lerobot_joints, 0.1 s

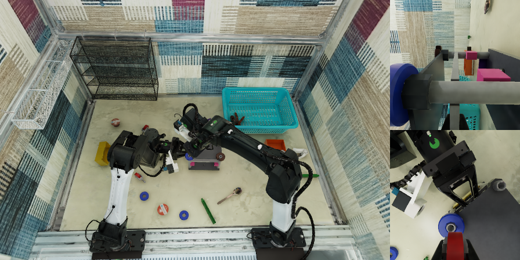R joints 48 108 101 -60 0 1, 304 25 171, 25 28 -93, 73 -69 -2, 19. L joints -17 135 58 78 83 91, 346 24 81, -18 -98 0, 1 0 -100, 6. Camera -168 33 982, 57 -3 -82, -2 -100 1
{"right_j1.pos": 47.6, "right_j2.pos": 108.3, "right_j3.pos": 100.6, "right_j4.pos": -59.7, "right_j5.pos": 0.2, "right_j6.pos": 0.9, "right_grip.pos": 21, "left_j1.pos": -17.3, "left_j2.pos": 135.0, "left_j3.pos": 57.8, "left_j4.pos": 78.0, "left_j5.pos": 83.4, "left_j6.pos": 90.8, "left_grip.pos": 6}

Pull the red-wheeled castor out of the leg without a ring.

{"right_j1.pos": 49.0, "right_j2.pos": 104.7, "right_j3.pos": 96.2, "right_j4.pos": -56.8, "right_j5.pos": 2.2, "right_j6.pos": 2.1, "right_grip.pos": 0, "left_j1.pos": -17.3, "left_j2.pos": 135.6, "left_j3.pos": 57.0, "left_j4.pos": 77.9, "left_j5.pos": 81.8, "left_j6.pos": 90.2, "left_grip.pos": 0}
